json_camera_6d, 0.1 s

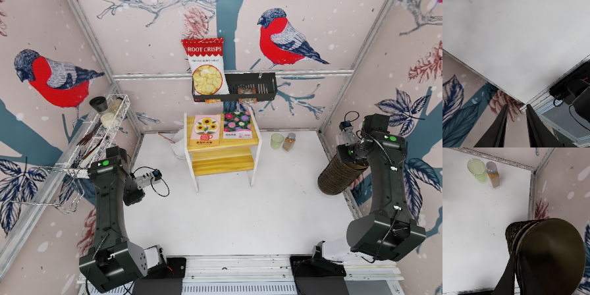R 480 28 757, 15 15 98, 97 -19 -12, 4. L -321 187 732, -5 53 85, 59 70 -40, 29. Camera 897, -2 -64 -77
{"right": {"position": [0.480, 0.028, 0.757], "rotation": [-0.170, -0.969, 0.177, 0.975, -0.192, -0.115], "gripper": 0.004}, "left": {"position": [-0.321, 0.187, 0.732], "rotation": [0.808, -0.475, 0.349, 0.587, 0.702, -0.404], "gripper": 0.029}}

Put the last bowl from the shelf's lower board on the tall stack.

{"right": {"position": [0.480, 0.033, 0.760], "rotation": [-0.170, -0.964, 0.204, 0.976, -0.193, -0.100], "gripper": 0.029}, "left": {"position": [-0.321, 0.187, 0.732], "rotation": [0.807, -0.475, 0.350, 0.588, 0.701, -0.404], "gripper": 0.029}}
